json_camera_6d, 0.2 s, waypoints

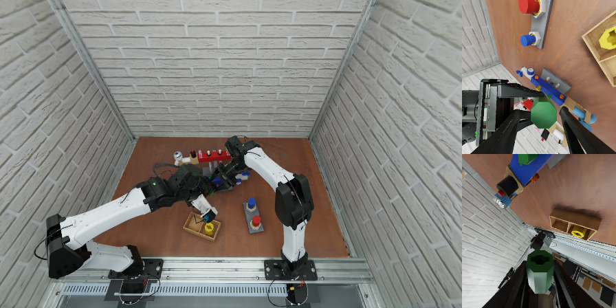R -76 132 795, -73 63 27, 67 74 10, 36. L -89 145 753, 47 13 87, -72 63 29, 59. Camera 889, 0 -64 -77
{"right": {"position": [-0.076, 0.132, 0.795], "rotation": [0.134, -0.249, 0.959, 0.670, 0.736, 0.097], "gripper": 0.036}, "left": {"position": [-0.089, 0.145, 0.753], "rotation": [0.513, 0.764, -0.391, -0.718, 0.631, 0.294], "gripper": 0.059}}

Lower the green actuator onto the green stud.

{"right": {"position": [-0.075, 0.132, 0.795], "rotation": [0.142, -0.245, 0.959, 0.672, 0.736, 0.089], "gripper": 0.001}, "left": {"position": [-0.088, 0.148, 0.763], "rotation": [0.511, 0.768, -0.386, -0.726, 0.626, 0.284], "gripper": 0.060}}
